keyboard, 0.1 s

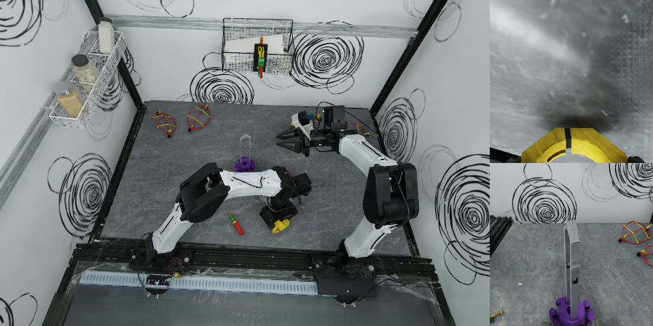R 125 676 537, -98 18 4, 4 1 100, 26. L 129 887 330, 8 98 -19, 87 2 49, 66. Camera 930, 1 84 55, 100 -1 0

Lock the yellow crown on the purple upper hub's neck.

L> a1 r7 w3 i2 e1 x41
